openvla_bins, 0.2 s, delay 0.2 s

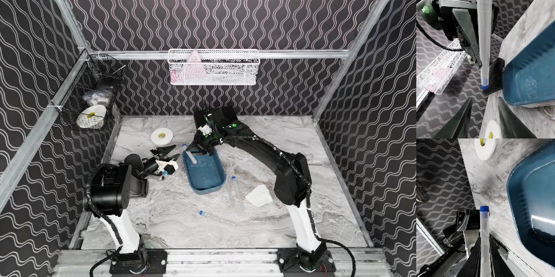R -76 49 858, -79 38 48, 60 60 52, 13. L -142 57 891, 79 -49 38, 29 84 47, 43. Camera 886, 0 -62 -78

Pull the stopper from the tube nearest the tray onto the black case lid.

128 128 128 128 128 128 0 133 126 129 127 129 129 116
